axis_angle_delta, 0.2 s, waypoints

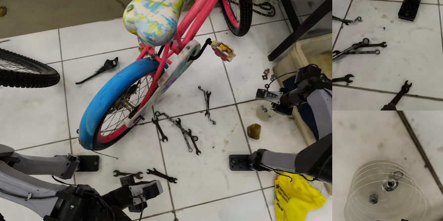R 243 -479 87, 1 -1 -100, 93 -36 1, 20. L -47 38 244, 27 -73 -63, -94 -33 -1, 0. Camera 51 1 874, 21 -1 -98, 0 -100 1

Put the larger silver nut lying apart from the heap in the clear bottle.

right position: -0.3 -0.3 -1.6; rotation: -0.09 0.42 0.90 0.7; gripper: 1.5
left position: 0.0 0.0 0.0
